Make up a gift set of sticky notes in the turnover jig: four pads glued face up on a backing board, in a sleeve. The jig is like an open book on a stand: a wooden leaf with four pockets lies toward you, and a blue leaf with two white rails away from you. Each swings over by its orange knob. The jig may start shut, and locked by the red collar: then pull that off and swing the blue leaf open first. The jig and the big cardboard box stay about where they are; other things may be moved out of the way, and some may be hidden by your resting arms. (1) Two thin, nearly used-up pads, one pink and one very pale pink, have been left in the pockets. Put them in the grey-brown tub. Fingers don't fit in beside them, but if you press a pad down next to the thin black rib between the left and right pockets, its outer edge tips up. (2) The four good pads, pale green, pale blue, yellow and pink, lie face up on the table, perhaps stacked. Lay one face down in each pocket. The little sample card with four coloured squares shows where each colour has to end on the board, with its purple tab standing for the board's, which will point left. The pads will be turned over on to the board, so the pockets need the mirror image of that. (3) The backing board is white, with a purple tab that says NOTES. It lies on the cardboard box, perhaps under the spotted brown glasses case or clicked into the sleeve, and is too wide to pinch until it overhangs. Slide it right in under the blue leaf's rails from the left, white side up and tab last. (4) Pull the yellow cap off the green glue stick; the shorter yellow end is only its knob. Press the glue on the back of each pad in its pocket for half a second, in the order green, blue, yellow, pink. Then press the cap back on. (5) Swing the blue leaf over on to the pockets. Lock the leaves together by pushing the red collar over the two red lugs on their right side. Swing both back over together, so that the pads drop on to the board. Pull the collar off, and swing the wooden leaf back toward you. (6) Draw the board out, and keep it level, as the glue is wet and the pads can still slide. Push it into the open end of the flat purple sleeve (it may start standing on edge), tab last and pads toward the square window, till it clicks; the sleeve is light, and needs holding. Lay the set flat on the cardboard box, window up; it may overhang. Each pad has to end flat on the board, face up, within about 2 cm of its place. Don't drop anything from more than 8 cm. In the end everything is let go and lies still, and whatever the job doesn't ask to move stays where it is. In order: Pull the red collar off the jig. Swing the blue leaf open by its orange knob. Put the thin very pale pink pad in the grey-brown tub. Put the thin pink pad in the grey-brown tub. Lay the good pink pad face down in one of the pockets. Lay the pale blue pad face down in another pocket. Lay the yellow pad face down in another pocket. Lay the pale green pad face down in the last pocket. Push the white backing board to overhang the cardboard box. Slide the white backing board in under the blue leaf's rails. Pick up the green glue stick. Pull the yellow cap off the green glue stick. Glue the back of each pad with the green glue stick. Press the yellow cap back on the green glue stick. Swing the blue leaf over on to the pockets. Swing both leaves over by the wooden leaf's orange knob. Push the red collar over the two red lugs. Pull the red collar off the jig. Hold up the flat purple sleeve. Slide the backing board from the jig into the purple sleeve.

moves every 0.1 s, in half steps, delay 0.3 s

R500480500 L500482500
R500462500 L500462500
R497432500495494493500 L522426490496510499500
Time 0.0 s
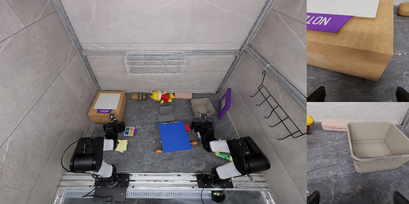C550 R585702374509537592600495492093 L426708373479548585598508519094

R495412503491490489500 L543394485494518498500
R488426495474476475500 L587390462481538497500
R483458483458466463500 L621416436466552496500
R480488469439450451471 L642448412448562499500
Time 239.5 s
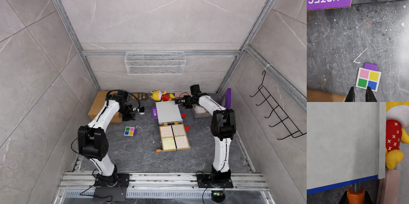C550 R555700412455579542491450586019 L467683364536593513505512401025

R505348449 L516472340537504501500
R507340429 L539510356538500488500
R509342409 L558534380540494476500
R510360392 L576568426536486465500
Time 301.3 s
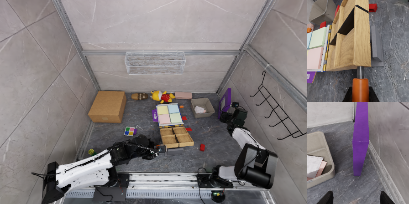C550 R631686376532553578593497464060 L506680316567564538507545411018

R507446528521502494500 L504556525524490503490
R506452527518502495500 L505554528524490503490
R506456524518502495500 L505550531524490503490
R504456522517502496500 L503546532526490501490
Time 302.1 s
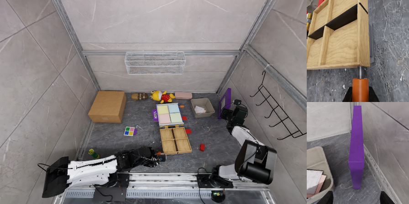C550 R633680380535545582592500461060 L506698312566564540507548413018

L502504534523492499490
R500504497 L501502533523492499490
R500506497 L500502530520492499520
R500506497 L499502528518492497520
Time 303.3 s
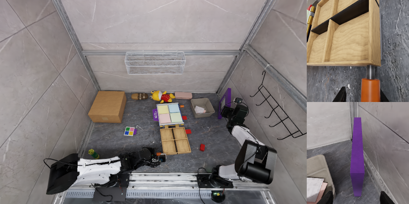C550 R633677382536540584592501460060 L505703317563559550510558419037

R499506499 L504498498
R499506499 L504496498
R500504497 L504496498
R499504499 L503496497
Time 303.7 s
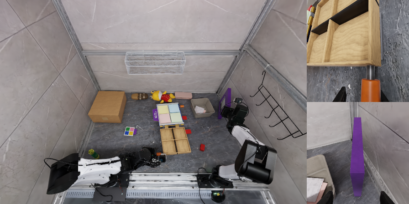C550 R633677382536540584592501460060 L506703317563559551510559420037

R499504499 L501496499
R499504499
hold
hold
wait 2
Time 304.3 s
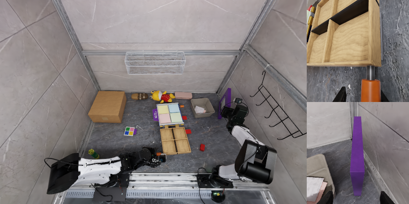C550 R633678382536541584592501460060 L506703317563559551510559420037

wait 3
L493492493
L485484487
L465464477500502500500
L446454474
L441436506502508507500
L443424543506512511500
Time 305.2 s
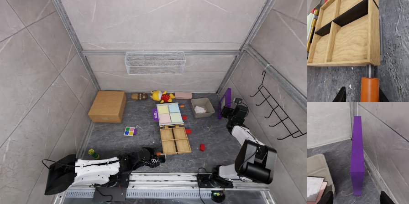C550 R633678382536541584592501460060 L505700316565557551511559420037

L451420582514524515500
L464436586517544520500
L476464591528560520500
L489474594538572515500
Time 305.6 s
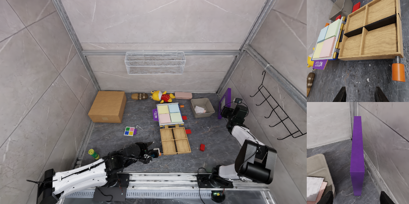C550 R633678382536541584592501460060 L496683322567548557519563425037

L497502597554578508500
L505506606574578501500
L508528606588572498500
L504540605599564497500
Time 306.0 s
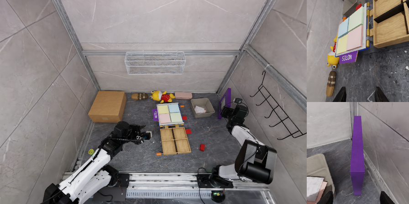C550 R633678382536541584592501460060 L487676343566548558509571430037

L508552587595554498500
L514550574591544497500
L534524549575534494500
L546504538562524491500
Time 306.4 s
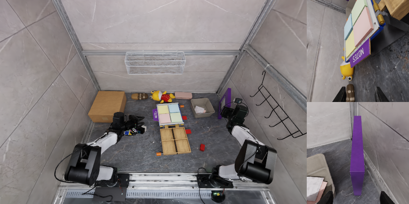C550 R633678382536541584592501460060 L483686365578535551492587452037

L547482523545518489500
L545484513531514490500
L530494500514512493500
L517506496503508497500
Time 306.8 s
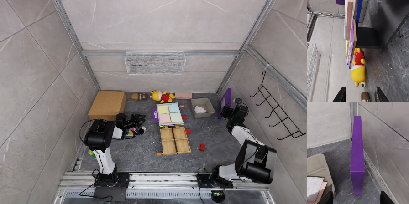C550 R633678382536541584592501460060 L485698378585517550489598486037

L508516494496506499500
L507524493490506499500
L505528491489506501500
L505532491489506501500
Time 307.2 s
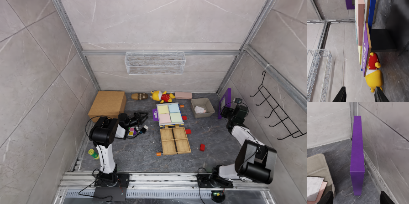C550 R633678382536541584592501460060 L489693380587507549492600500037

L505528491489506501500
L505522491492506501500
L505510494494504500500
L504506496
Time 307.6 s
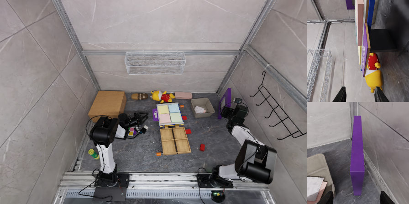C550 R633678382536541584592501460060 L490694380587507548493600499037

L503504497
hold
hold
hold
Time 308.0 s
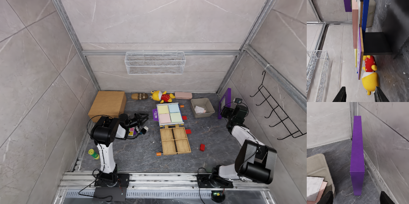C550 R633678382536541584592501460060 L490696379588508546492600497037

hold
hold
R506504511 L507498504503502497500
R513510525 L516500506504504496500
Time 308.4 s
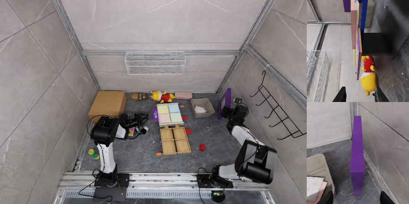C550 R633678382536541584592501460060 L490696379588509546492600495037

R520516541 L535500512508508491500
R525506557 L549500514511512488500
R525486562511498496500 L552494517511510488500
R524476561512498495500 L548488516511506491500
R520472553514498493500 L538482518509502492500
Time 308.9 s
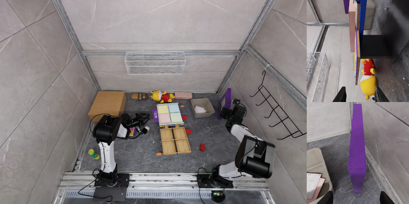C550 R634685384535547581592501460060 L494698380590507544494600496037

R518474546512498495500 L532484521507498495500
R513474533512498495500 L522492520504494498500
R510472525511498496500 L512498516501494499500
R508468518511498496500 L502506515500492500500
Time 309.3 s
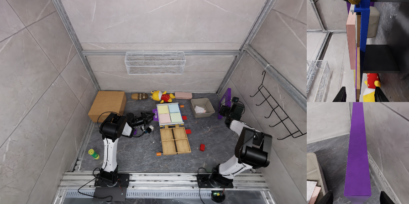C550 R637687390534547581592501461060 L502697381593502538498600499037

R507468517510500495500 L497508513500492500500
R508468515510500495500 L495508512500492500500
R508468515510500495500 L496506510500494500500
R508474512510500495460 L496506510500494500464
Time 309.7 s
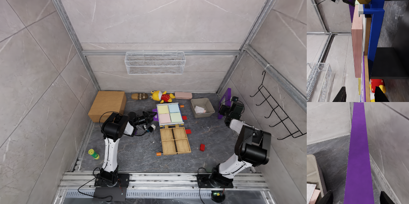C550 R637688392534546582592501461060 L506696383593500536499600501037

R506484508505500497460 L498504509500494500464
R503496503501500499460 L498500506500496500487
R501500501500500500477 L498502506
R503490500500500500477 L493500505
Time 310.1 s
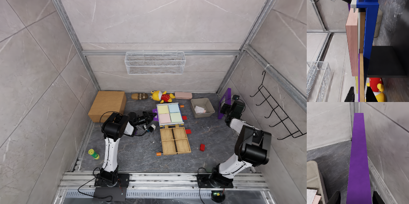C550 R638684394535542584592501461032 L506697383593501538499600501009

R503478500500500500477 L489500504
R501450499 L479502503
R500426497 L470502500
R497404495 L456502496
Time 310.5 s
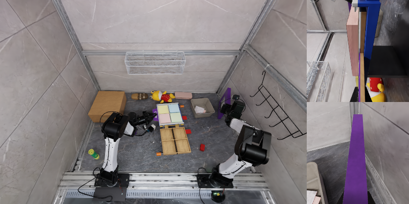C550 R638684394535542584592501461023 L506697383592500538499600500004

R495386488 L442502494
R489386479503498503490 L429502493
R484398473500498506490 L420500491
R467428476505494518490 L416502490
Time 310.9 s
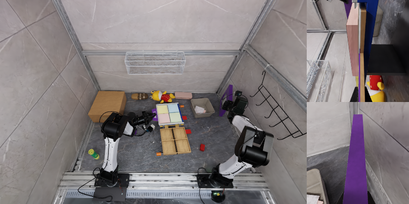C550 R639674396535541584592501461023 L503697383592500538500600501004

R452450484510492528490 L414500491
R433474497517486541490 L416500490
R420484509523482550490 L416500490
R408490517526480555490 L419500489
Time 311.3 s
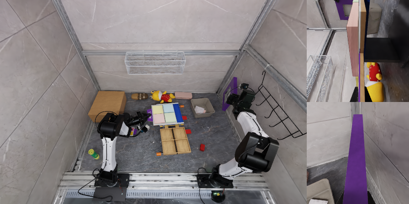C550 R638659396533538586593504463023 L493697383592499538500600501004

R398492522529476558490 L423498491
R397488523529476558490 L431498490
R398484525529476558490 L439496491
R398488525526474561490 L446496489500498503498
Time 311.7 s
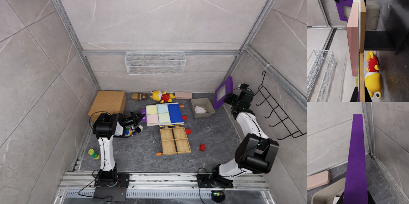C550 R629659398519537591591527470023 L482697382593499538501600501004

R398496525524472561490 L450496490
R397506523518470561490 L453496490
R395512519512468562490 L453496490
R393512515509466559490 L453496490
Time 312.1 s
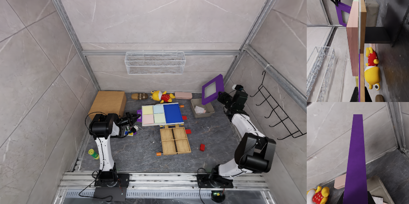C550 R615658402500528596583554485023 L475697382592499538500600501004

R393510509506466559490 L453494490
R393510504505466558490 L458486490
R394514499502464558490 L463478491
R395514492498462557490 L473462492
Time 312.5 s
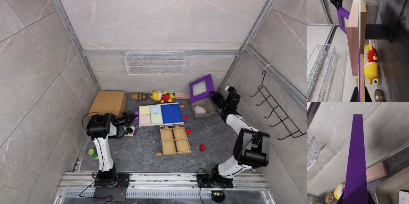C550 R603661405482521596568573497023 L470697381592500538500600501004

R397514489496460555490 L480446493
R397514481492460554490 L485430492501496501498
R397516478489458552490 L488420492504492501498
R399518469486458549490 L490414491504486501498
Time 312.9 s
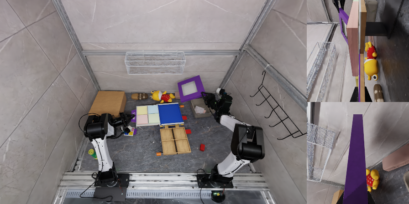C550 R587665407460512591542591507023 L465696381592500539500600499004

R402520466484458545490 L491418489501480501498
R411520464485462538490 L490422491500472500498
R418520462488468532490 L488426492500464500498
R430518465491478522490 L487450494500460500498
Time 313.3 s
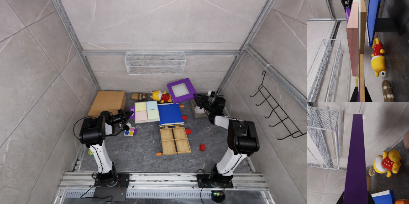C550 R573669406441504581517598507023 L463685382590500544500600501004

R437516466494486513490 L487470497499456499498
R446514471498492509490 L489490498500464500498
R453516475 L490498499503470500498
R466514481 L490488499506480500498
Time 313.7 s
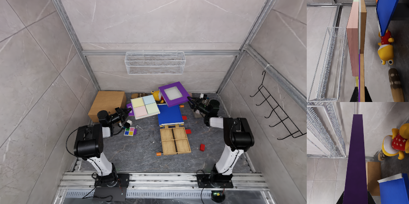C550 R561672402430500572502600503023 L461676381580501560499600500004

R478514489 L494478495510490501498
R490510494 L498466493514496502498
R494512495 L502464489514500502498
R495512493 L503464487514502502498
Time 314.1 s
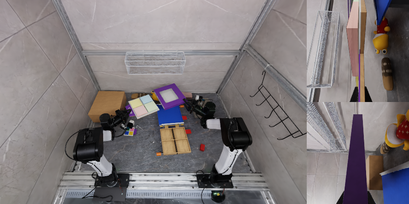C550 R554673399427498568500600503023 L459680382570505572499600494004

R494514492 L506464484514504502498
R494514492 L506468487513506501498
R494514492 L505476491510504501498
R494510495 L505488494506504500498
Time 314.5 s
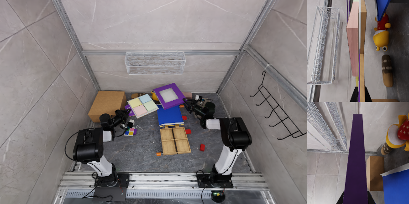C550 R554673399428497569500600504023 L459679382568504574499600495004

R497504497 L504496496
L504498496
hold
hold
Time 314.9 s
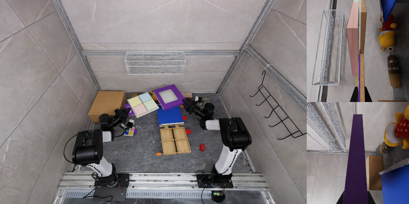C550 R553675398428498569499600502023 L459676381568501573499600500004

hold
hold
hold
R499500499
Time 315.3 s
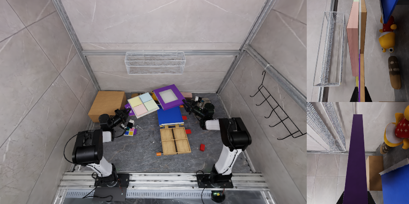C550 R553675398428498569499600502023 L459675381569501572499600501004

R496500499
R490498496
R484498497
R480496496
R478494494
